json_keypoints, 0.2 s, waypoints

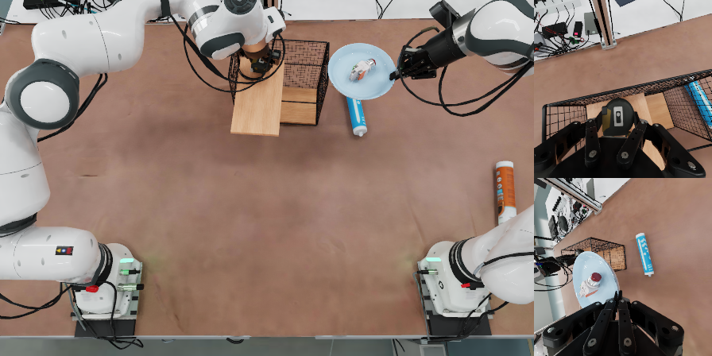R 465 -315 322, 10 53 -84, -15 -83 -54, 4. L 628 46 192, 32 -12 -94, -33 -94 1, 65. Camera -89 22 1038, 35 1 -94, -1 -100 -1
{"right": {"points": [452.8, -378.9, 423.3, 466.7, -305.4, 328.6, 463.0, -325.5, 315.6]}, "left": {"points": [589.3, 60.5, 305.1, 614.2, 5.9, 192.9, 641.9, 85.8, 192.0]}}

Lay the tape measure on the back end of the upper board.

{"right": {"points": [453.1, -378.9, 423.2, 466.5, -307.1, 327.4, 463.3, -323.7, 316.7]}, "left": {"points": [587.4, 62.4, 302.3, 618.0, 27.4, 189.5, 632.7, 69.1, 189.2]}}
